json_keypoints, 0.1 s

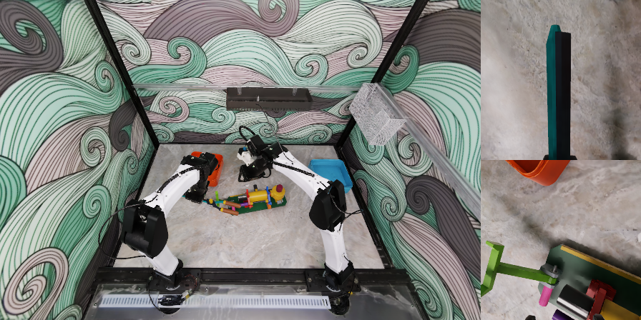R 369 40 165, 11 47 -87, 50 -79 -36, 37. L 280 238 142, 7 23 -97, 97 -25 1, 12. Camera -135 54 887, 65 0 -76, 1 -100 1
{"right": {"points": [354.9, -17.2, 269.7, 354.5, 62.3, 175.3, 382.9, 17.1, 154.5]}, "left": {"points": [271.0, 211.2, 258.8, 295.1, 234.5, 142.5, 264.4, 242.5, 142.1]}}

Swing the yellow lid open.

{"right": {"points": [358.6, -13.8, 246.8, 373.8, 41.6, 137.6, 392.8, -12.3, 128.2]}, "left": {"points": [271.0, 211.2, 258.8, 289.4, 236.0, 142.4, 270.0, 241.0, 142.1]}}
